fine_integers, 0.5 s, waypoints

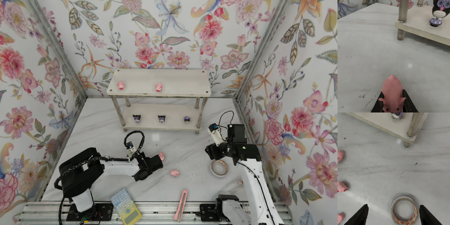R 244 -270 173, 50 24 -83, 42 -91 0, 71. L 269 144 61, 77 45 -45, 50 -86 0, 25. Camera -125 -57 876, 64 0 -77, 0 -100 0
24446,-27033,17333,-28199,-6284,-8591,7096,26947,14427,6076,-23798,-6417,-14618,2463

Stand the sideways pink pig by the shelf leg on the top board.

24446,-27041,17331,-28193,-6286,-8602,7178,32447,9783,22003,-24932,-4373,-14810,1950
